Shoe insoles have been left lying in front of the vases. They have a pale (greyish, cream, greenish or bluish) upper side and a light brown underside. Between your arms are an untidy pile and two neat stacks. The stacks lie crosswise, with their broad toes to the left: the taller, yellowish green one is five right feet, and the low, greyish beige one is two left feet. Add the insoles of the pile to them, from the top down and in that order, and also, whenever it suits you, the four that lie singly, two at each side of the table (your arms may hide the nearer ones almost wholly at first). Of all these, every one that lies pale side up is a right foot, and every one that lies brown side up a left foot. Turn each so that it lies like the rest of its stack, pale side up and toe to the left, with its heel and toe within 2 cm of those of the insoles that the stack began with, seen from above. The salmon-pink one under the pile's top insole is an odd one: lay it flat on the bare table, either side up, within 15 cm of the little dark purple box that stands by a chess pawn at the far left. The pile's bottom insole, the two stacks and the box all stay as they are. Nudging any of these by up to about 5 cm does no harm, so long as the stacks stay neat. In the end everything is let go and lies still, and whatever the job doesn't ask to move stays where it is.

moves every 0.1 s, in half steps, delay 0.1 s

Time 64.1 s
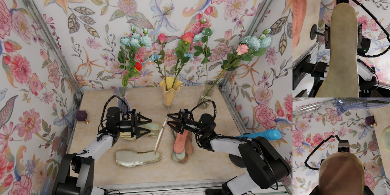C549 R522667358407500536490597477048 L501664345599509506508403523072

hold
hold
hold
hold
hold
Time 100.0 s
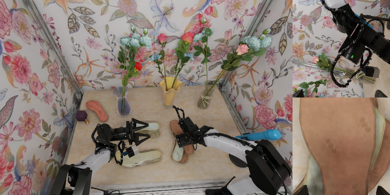C549 R551710349493593537595495529079 L499654335599492507509598481081

hold
hold
hold
hold
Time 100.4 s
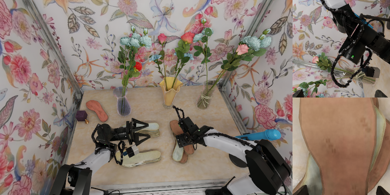C549 R551710349493593537595495530079 L499654335599492507509598481081

R501504497500500500481
R501508497500500500481
R501508497500500500469
R498504501500500500480
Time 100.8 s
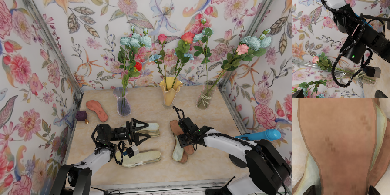C549 R552711348494593537595495531058 L499654335599492507509598481081

R497500502501500502486
R497500502501500502486
R497500502501500502486
R497490502
R497480502
R488452503502506513490
R478422503500510526490
R456388503502520557490
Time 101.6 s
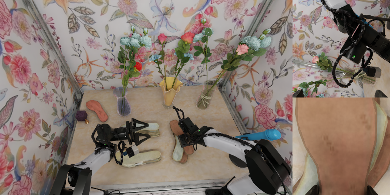C549 R551711348493593536595496530055 L499654335599492507509598481081

R434364505503528584490
R415354501495530609490
R397352501488528623490
R383350501477518633490
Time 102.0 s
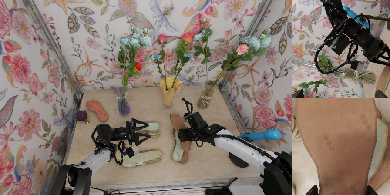C549 R545695349466586539594530517055 L499654335599492507509598481081

R374346497474506637490
R369344494465488636490
R365338489462472635490
R370336485461454622490
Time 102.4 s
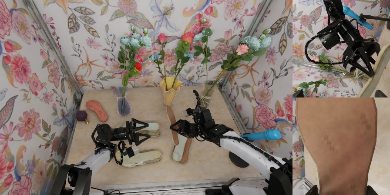C549 R529679350424556533560580501055 L499654335599492507509598481081

R382348477461440608490
R412372472472440581490
R435382471487446559490
R462392472503462541490
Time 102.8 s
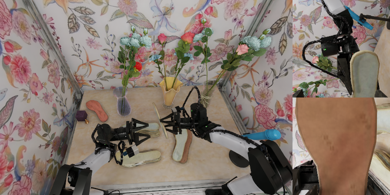C549 R514668351402520509519597484055 L499654335599492507509598481081

R476408475512472528490
R485432477512482518490
R488448482511486512490
R488456486508490509490
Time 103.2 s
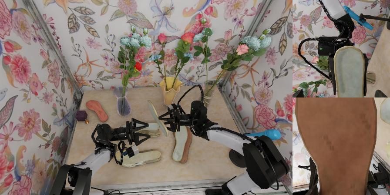C549 R511661349400509499509598485055 L499654335599492507509598481081

R488460489510492508490
R490466492509494506490
R497478495508496504490
R501488497
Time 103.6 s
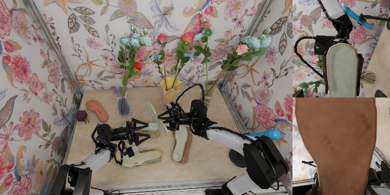C549 R510657348400506495506599488055 L499654335599492507509598481081

R502494499
hold
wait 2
L512500504500502500500
L524498508
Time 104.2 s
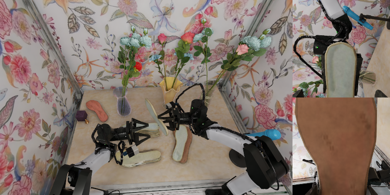C549 R510656348400505494506599489055 L499654335599492507509598481081

L551498512500504500500
L567498518
L573500519
L568502520500496500500
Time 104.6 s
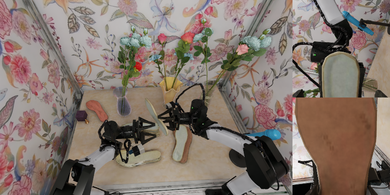C549 R510656348400505494505599489055 L508653335600492502508598481081

L548504518500494500500
L531504518501492502500
L513504516501492502500
L505502511501494502500
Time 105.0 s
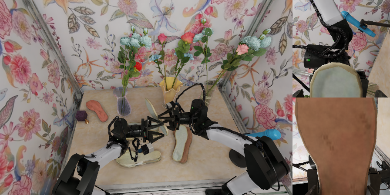C549 R510655347400505495505599489055 L516653336600492502508598481081

L500502507
L501502504
hold
hold
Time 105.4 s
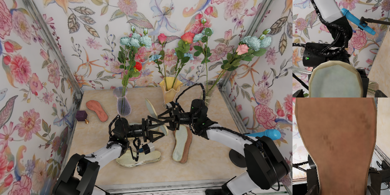C549 R510655347400505494506599489055 L516653337600493503508598481081

hold
hold
hold
hold
